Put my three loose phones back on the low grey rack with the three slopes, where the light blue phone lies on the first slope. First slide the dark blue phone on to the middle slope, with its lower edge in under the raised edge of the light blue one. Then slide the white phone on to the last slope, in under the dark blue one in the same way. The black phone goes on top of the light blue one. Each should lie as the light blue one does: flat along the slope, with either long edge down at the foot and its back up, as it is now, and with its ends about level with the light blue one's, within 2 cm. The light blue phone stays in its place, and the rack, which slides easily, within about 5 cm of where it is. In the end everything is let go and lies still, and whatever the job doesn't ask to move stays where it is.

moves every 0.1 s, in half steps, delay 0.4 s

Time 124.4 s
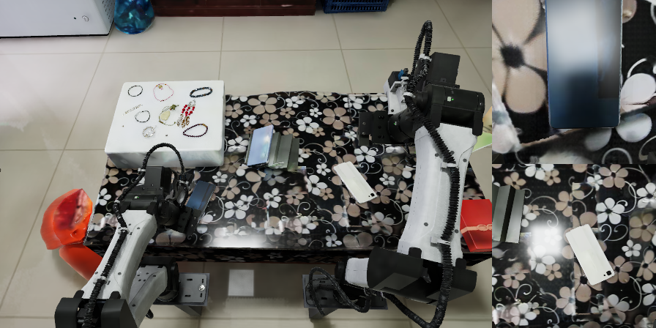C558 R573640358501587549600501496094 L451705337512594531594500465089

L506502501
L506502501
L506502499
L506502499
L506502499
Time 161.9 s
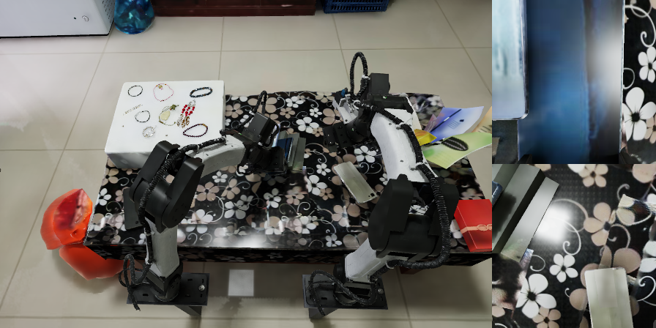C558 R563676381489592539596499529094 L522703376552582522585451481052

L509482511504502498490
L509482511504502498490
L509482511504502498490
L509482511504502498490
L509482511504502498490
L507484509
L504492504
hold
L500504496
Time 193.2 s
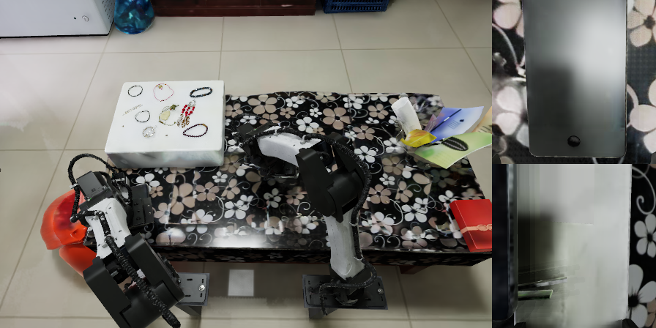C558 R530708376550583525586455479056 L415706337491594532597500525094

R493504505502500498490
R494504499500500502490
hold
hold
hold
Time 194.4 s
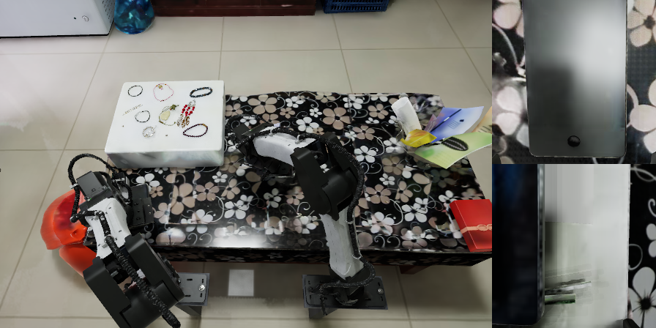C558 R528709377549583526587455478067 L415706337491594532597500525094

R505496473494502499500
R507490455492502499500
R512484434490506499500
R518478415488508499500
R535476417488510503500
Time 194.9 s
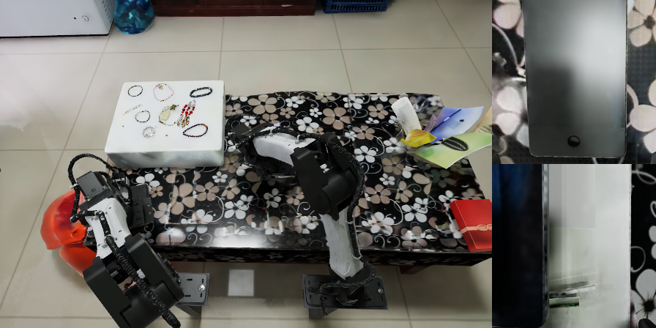C558 R527709378549583527587456477076 L415706337491594532597500525094

R549480424488512503500
R564492446486510504500
R569500468486508504500
R560504497488506503500
R542504517491500505500
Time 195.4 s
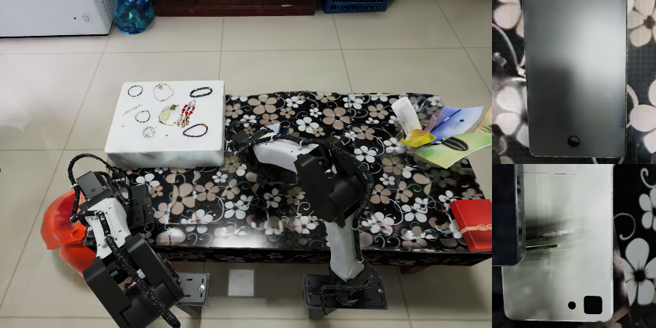C558 R528707369549584524587457476076 L415706337491594532597500525094

R522506530492496503500
R514510537492494501500
R511508543494496501500
R511510545494496499500
R515508543496496498500
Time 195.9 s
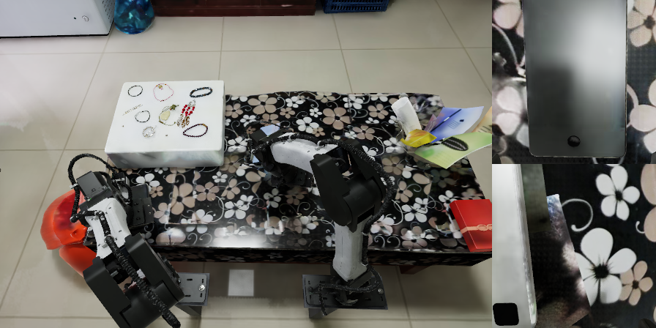C558 R539707366549586517586457472076 L415706337491594532597500525094

R515506543
R515506539
R514506537
R511506525
R510506517
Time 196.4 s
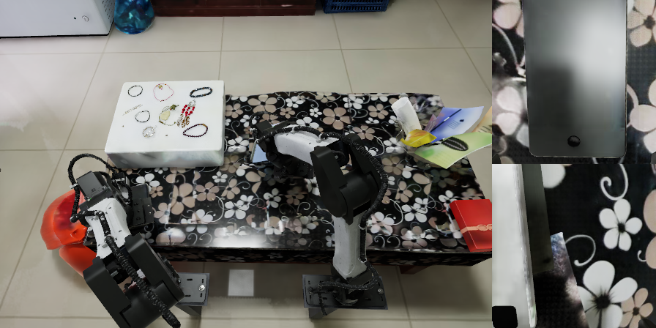C558 R540708373548586516586457474076 L415706337491594532597500525094

R500502498500498496500
R490498483504496496500
R481488472507496495500
R477478460511496493500
R484470464513498494500
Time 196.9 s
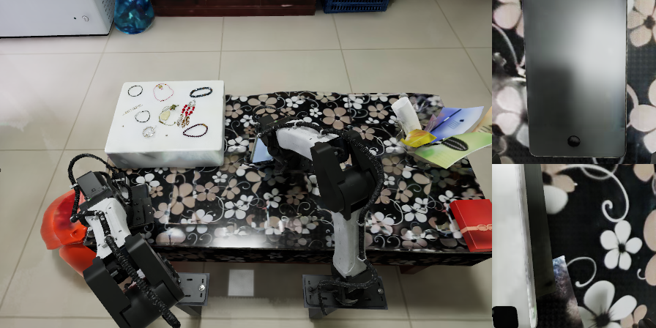C558 R541708377548586516587457475076 L415706337491594532597500525094

R495468474511500495500
R506476479509502495500
R508488485503502494500
R509496489499502494500
R505496495
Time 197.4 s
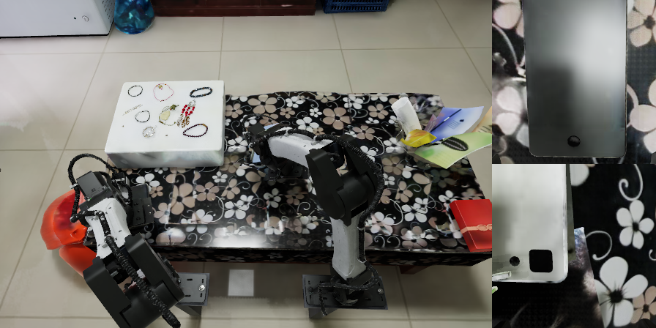C558 R535707372548585521587457477076 L415706337491594532597500525094

R505496495
R507496495
R507496495
R507496495
R507496495
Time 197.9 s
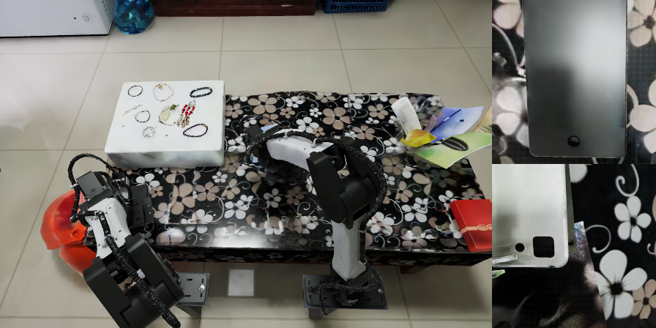C558 R535706371548585523587458475076 L415706337491594532597500525094

R507496495
R507496495
R507496495
R507498495
R506498497
R502500498
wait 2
R500488500
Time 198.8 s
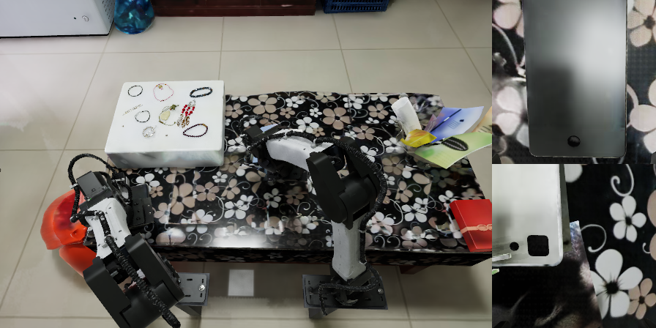C558 R535706371549584523586456475076 L415706337491594532597500525094

R500478500
R498444502498500502500
R496416502
R509398509495498513500
R525392509491498523500
R542404511486492536500
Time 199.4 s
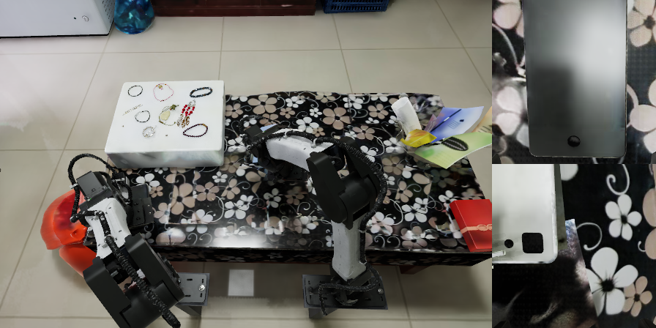C558 R536705370550584522586455475076 L415706337491594532597500525094

R552420514481488545500
R548436514482480550500
R538442518486472556500
R529440523499464557500
R523434527509460557500
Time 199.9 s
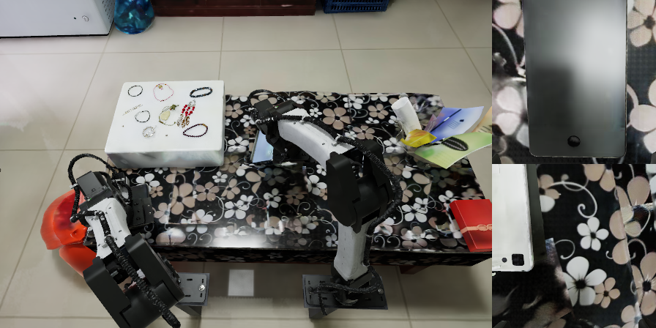C558 R542686376541589520590464474076 L415706337491594532597500525094

R520428532520456554500
R517424540528454551500
R511426543536456546500
R506426548539458540500
R495436545538462532500
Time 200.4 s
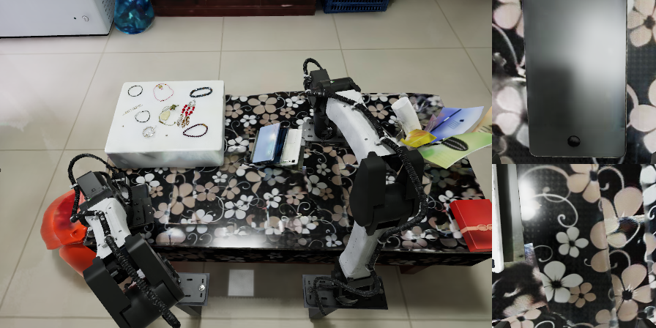C558 R555678379514598517598488483076 L415706337491594532597500525094

R487440544537468526500
R480448539535474520500
R480452535530480517500
R481454530528484513500
R485456530526488513500
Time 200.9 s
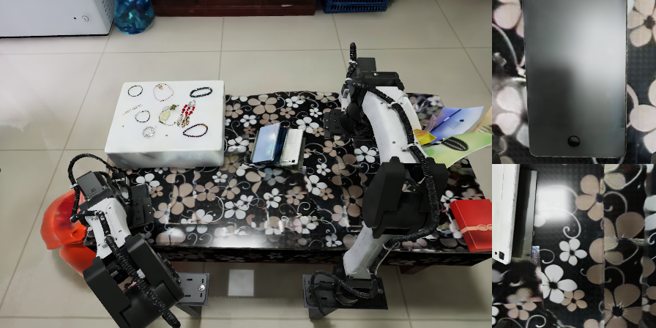C558 R562672381496597524600506496076 L415706337491594532597500525094

R487456530525490511500
R487458530525490511500
R487458530525490511500
R487458530525490511500
R487458530525492511500
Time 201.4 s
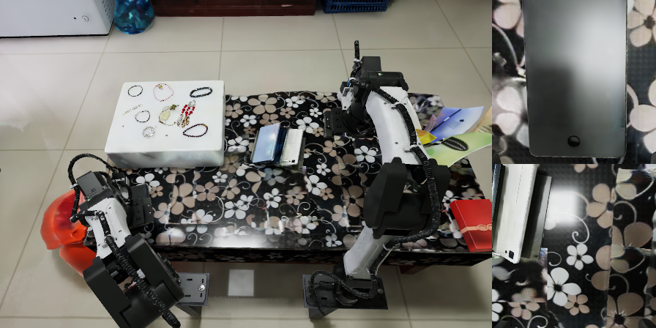C558 R561671382491596526600509502076 L415706337491594532597500525094

R487458530525492511500
R487458528525492511500
R489458527525492511500
R487458528525492511500
R487458528525492511500
R487458530525492511500
R489458529525492511500
R487458528525492511500
R487460528525492511500
R487460528525492511500
R487460528525492511500
R487460528523492511500
R487462528523492511500
R489466523521492510500
R491470523519492508500
R490470521519492508500
R490472521517494508500
R490472521517494508500
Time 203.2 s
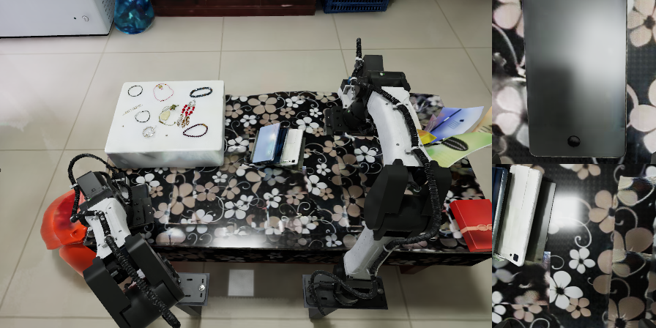C558 R561670383489595529599510503076 L415706337491594532597500525094

R490472521517494508500
R490472521517494508500
R490472521517494508500
R490472521517494508500
R492474519515494506500
R494480515513496505500
R497488510508498503500
R499494506
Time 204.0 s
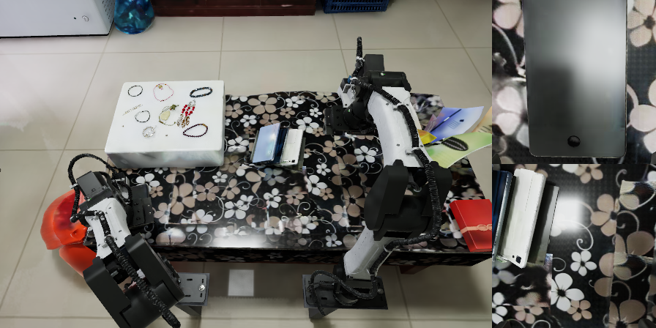C558 R560669384488594531599512504076 L415706337491594532597500525094

hold
hold
hold
L502506500
L504512500500500498500
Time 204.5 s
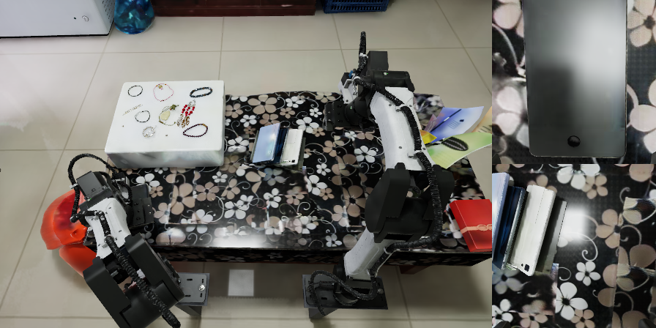C558 R560666386485592536599514506076 L415706337491594532597500525094

L506512499
L508518501498498496500
L510522501
L512528501498496496500
L510522501
L509522505
L505520509
